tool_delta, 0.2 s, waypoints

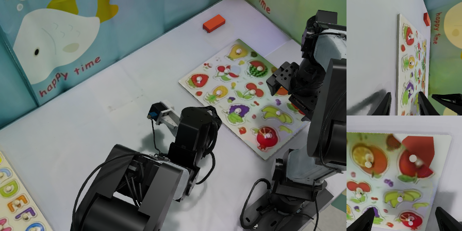R 266 771 496, -6 99 11, 69 12 -71, 86. L 79 789 472, 33 47 82, 36 -86 36, 40. Camera 827, 0 86 52, 100 0 0

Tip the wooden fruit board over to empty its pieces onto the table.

R495507507499496505499 L498513511494502499499
